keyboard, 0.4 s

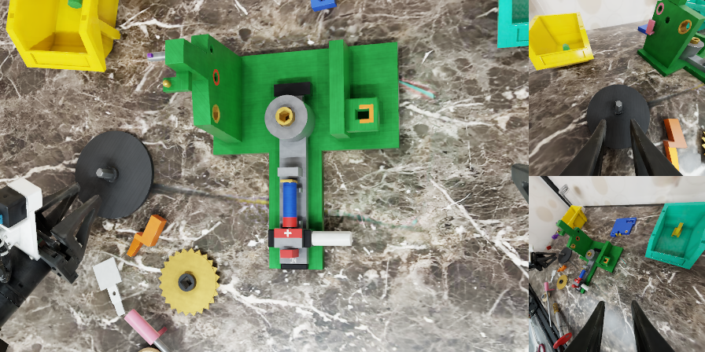R 59 495 40, -55 65 53, 83 36 42, 35. L -457 646 27, 40 51 76, 89 0 -46, 32. Camera 692, -31 95 8, 95 32 0

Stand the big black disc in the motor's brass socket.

L> d1 f1 w3 e1 x1
